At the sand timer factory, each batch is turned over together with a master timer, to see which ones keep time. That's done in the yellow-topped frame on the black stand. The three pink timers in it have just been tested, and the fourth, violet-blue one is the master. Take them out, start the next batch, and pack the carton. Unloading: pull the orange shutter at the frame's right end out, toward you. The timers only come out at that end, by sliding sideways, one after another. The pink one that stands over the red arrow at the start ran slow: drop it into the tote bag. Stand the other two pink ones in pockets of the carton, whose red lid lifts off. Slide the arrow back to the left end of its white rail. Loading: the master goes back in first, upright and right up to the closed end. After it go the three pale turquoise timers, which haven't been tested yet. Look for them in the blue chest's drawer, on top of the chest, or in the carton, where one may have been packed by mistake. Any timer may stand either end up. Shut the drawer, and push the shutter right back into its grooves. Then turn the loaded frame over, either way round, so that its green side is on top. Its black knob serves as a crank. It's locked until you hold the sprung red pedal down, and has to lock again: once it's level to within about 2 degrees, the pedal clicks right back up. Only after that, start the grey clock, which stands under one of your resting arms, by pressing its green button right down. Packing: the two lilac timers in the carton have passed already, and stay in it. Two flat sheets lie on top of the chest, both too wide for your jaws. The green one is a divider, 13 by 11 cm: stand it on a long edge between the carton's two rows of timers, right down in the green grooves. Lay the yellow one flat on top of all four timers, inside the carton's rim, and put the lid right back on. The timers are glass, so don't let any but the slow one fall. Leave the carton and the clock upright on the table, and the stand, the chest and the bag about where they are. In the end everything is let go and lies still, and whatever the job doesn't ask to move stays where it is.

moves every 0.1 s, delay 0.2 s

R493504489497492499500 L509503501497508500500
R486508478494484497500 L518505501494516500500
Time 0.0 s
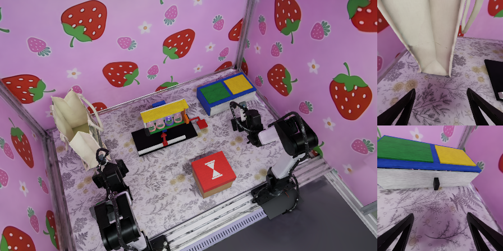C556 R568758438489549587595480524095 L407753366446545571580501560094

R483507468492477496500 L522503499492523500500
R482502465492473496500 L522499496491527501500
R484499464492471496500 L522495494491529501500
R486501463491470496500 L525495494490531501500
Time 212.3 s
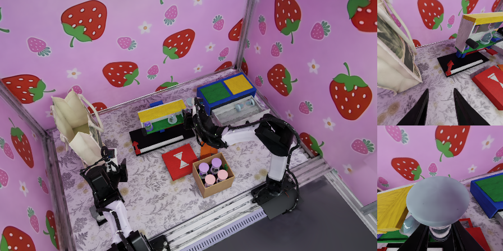C556 R497729425457524587589529536035 L428732364500542591600500500045

hold
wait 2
R496512502500501499507
R494522504
R495521503
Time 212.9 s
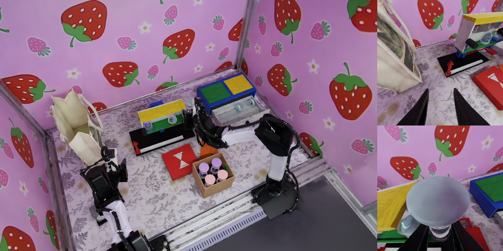C556 R497730426457525587589529536035 L428732364500542591600500500045

R497509502
hold
hold
hold
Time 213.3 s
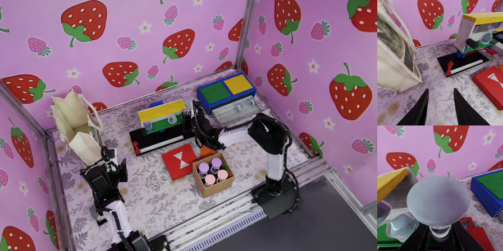C556 R496735427457525587589528536036 L428732364500542591600500500045

R499501499502500493500
R497500498504500488500
R496499498506500483500
R496498499507501480500
R495498498505501484500
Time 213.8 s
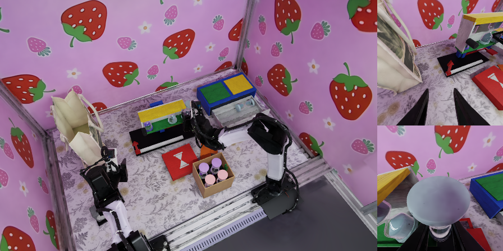C556 R496735427459525588590523536036 L428732364500542591600500500045

R497499498503501489500
R491499496501500493500
R486499493500500495500
R483498492500500496500
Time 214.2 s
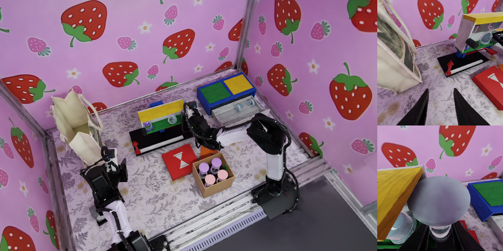C556 R495734427462525589593510537036 L428732364500542591600500500045

R483499491
R485499492
R484499492
R482498492
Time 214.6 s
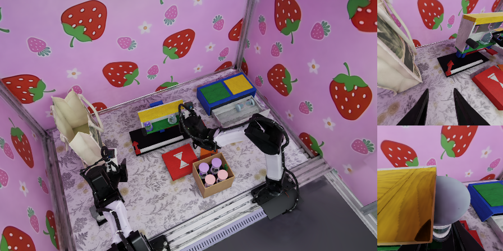C556 R493734426465525590594506535036 L428732364500542591600500500045

R480499491498497500500
R478498490498496501500
R478498490498495501500
R478498490498493502500
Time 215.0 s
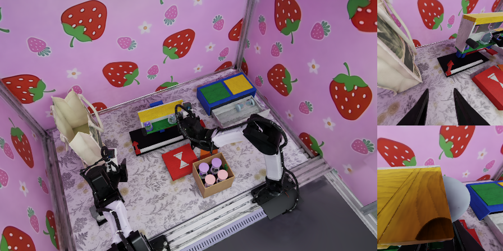C556 R493734426469525592595503531036 L428732364500542591600500500045

R479498491498492503500
R479498491497492503500
R479499491497492503500
R479498491497492503500
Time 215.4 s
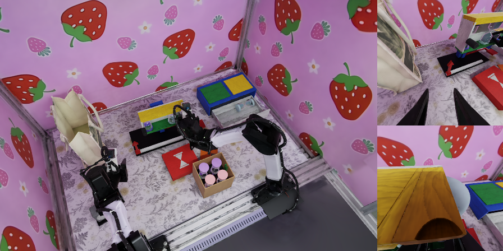C556 R492734426471525592596502529036 L428732364500542591600500500045

R479498491498492503500
R479498491498492503500
R479498491498492503500
R479498491498491503500
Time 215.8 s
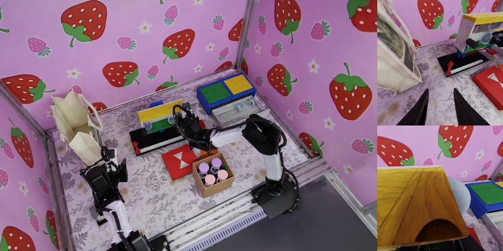C556 R492734426472525593596502529036 L428732364500542591600500500045

R479498491498491503500
R479498491498491503500
R479498491498491504500
R479498491498491504500
R500500500500500500500
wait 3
R501500499499497502500
R502499499498494503500
R504499498498492504500
R503499496497490504500
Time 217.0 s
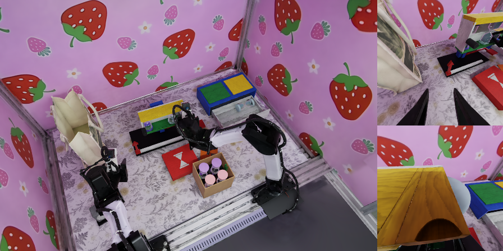C556 R492734426472525593596502529036 L428732364500542591600500500045

R503499496497492503500
R503499496498495501500
R503499496499497500500
R504499497
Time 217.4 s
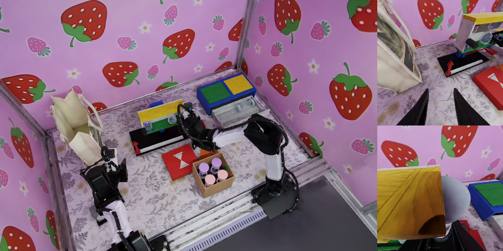C556 R492734426464525590593507535036 L428732364500542591600500500045

R500498495
R496498494
R497499496
R494499495
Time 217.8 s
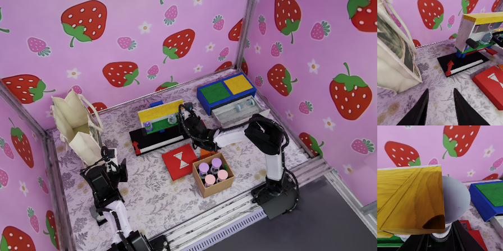C556 R492734425462525589592508537036 L428732364500542591600500500045

R491498493
R488498492
R488499494500501498500
R490499497
R488499496
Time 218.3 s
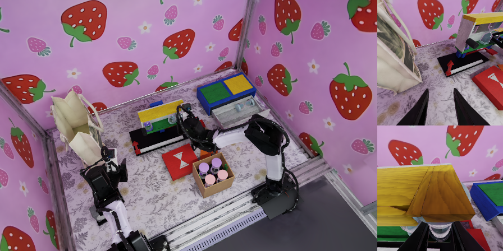C556 R490733423461526588592507539036 L428732364500542591600500500045

R489499495
R491499496
R492499496
R493499496
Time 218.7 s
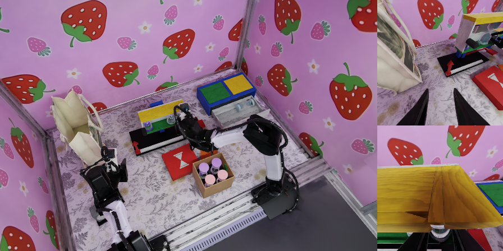C556 R488733423462526589592506538036 L428732364500542591600500500045

R493499496
R493499496
R493499496
R493499496
R495499497
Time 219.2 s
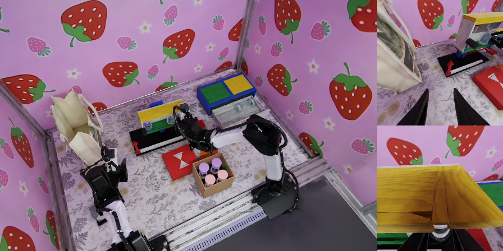C556 R488733423463526589593505537036 L428732364500542591600500500045

R496499497
R497499498
R497499498
R497499498
